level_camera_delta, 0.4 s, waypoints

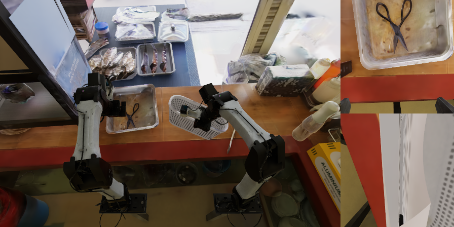R 111 758 440, -36 93 8, 29 3 96, 3. L -264 679 465, 1 93 36, 100 -2 3, 95. Camera 923, -1 83 56, 100 1 0

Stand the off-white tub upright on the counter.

R505530473531451477497 L502570567487491500500
